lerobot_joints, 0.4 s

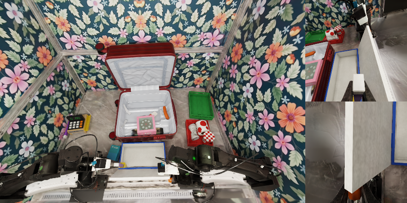R joints 78 41 51 -78 -19 -5, -23 -160 180, -25 41 -88, 96 0 -27, 21. L joints -76 23 44 -47 9 19, 27 104 261, 7 -90 -44, -98 3 -22, 14. Camera -135 -72 897, 64 0 -77, -2 -100 -2
{"right_j1.pos": 78.4, "right_j2.pos": 41.3, "right_j3.pos": 51.1, "right_j4.pos": -78.3, "right_j5.pos": -19.5, "right_j6.pos": -5.3, "right_grip.pos": 23, "left_j1.pos": -76.2, "left_j2.pos": 23.3, "left_j3.pos": 44.0, "left_j4.pos": -46.5, "left_j5.pos": 9.1, "left_j6.pos": 19.0, "left_grip.pos": 15}

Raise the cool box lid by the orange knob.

{"right_j1.pos": 78.4, "right_j2.pos": 41.3, "right_j3.pos": 51.1, "right_j4.pos": -78.3, "right_j5.pos": -19.5, "right_j6.pos": -5.3, "right_grip.pos": 11, "left_j1.pos": -75.1, "left_j2.pos": 21.2, "left_j3.pos": 40.1, "left_j4.pos": -45.2, "left_j5.pos": 9.9, "left_j6.pos": 19.5, "left_grip.pos": 0}
